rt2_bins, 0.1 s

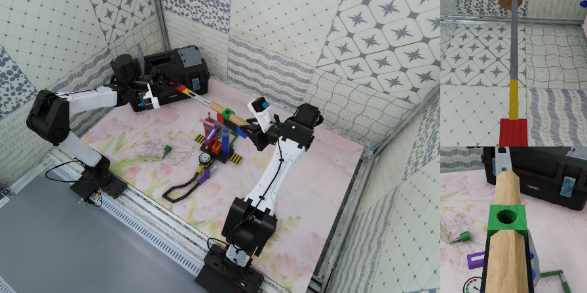R 325 -142 330, 15 91 -38, 99 -17 -1, 24. L 361 161 307, 40 -91 1, -2 -2 -100, 14. Camera -131 -339 964, 46 30 -84, 54 -84 0

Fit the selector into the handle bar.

0 128 128 128 129 128 128 255 128 126 128 128 128 128 255
